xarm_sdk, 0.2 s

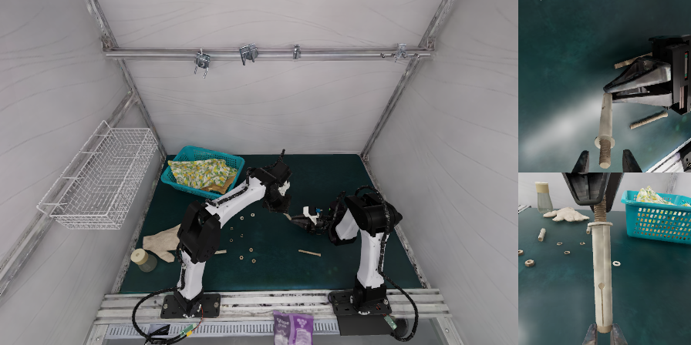R 305 -90 58, 16 98 -10, 99 -15 7, 10. L 301 -40 143, 5 -40 -92, -38 -85 35, 24. Camera -126 68 882, 65 -2 -76, -2 -100 1
right.set_servo_cartesian([304.7, -90.5, 58.0, 145.6, -83.2, 115.4])
right.set_gripper_position(93)
left.set_servo_cartesian([301.0, -40.3, 143.5, 158.9, -11.1, -19.8])
left.set_gripper_position(220)

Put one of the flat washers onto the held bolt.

right.set_gripper_position(0)
left.set_servo_cartesian([300.9, -36.9, 150.7, 158.5, -10.9, -19.7])
left.set_gripper_position(215)
